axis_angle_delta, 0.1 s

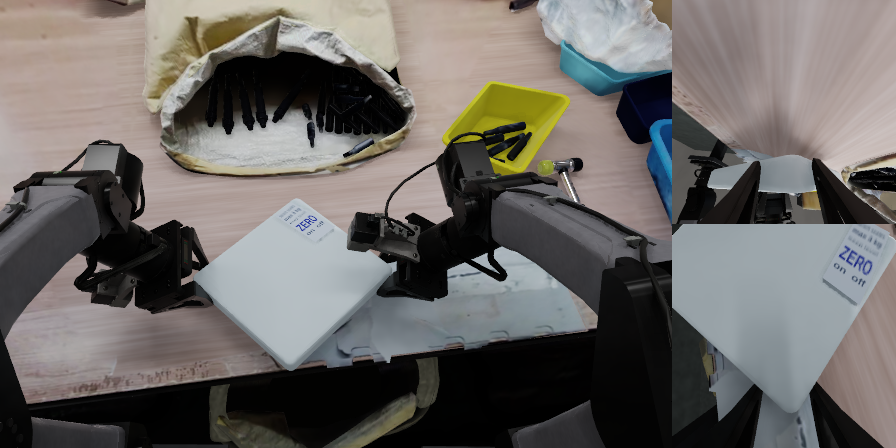R 260 -82 47, -1 56 -83, 99 -9 -7, 50. L 240 174 54, 2 -44 -90, 98 18 -7, 54. Camera -8 0 698, 47 -2 -88, 0 -100 2

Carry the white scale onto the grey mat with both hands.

right position: -0.1 -0.8 3.3; rotation: 0.80 -0.36 -0.48 12.3; gripper: 4.8
left position: 3.1 -5.8 2.1; rotation: -0.70 -0.28 -0.65 12.0; gripper: 5.1
